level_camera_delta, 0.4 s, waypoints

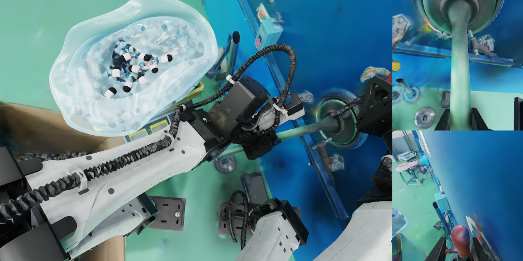R 309 298 178, 12 24 96, 96 20 -17, 26. L 170 447 130, 80 61 4, 25 -26 -93, 21. Camera 1071, -3 95 32, 100 4 0

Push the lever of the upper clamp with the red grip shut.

R485440478498503486501 L500500500500500500479
